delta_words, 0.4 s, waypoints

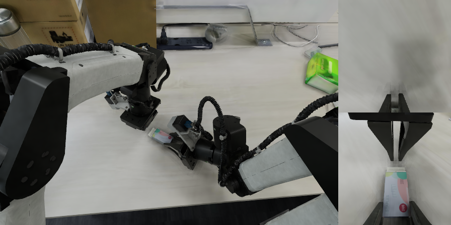R 32 526 229, -78 46 43, 49 1 87, 31. L -46 525 274, 4 100 -7, 48 4 88, 9. Camera 543, 5 85 52, 100 -5 0

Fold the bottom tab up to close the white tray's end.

R right 0 tipaway 0 close 3 L left 1 down 6 near 2 tipaway 0 close 1
